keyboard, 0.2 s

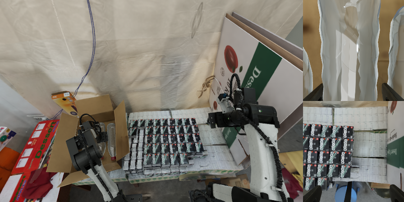R 313 539 344, -4 88 48, 100 0 7, 94. L -391 882 420, -9 93 37, 97 -1 25, 78. Camera 916, -2 75 66, 100 2 0

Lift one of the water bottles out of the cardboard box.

L> f1
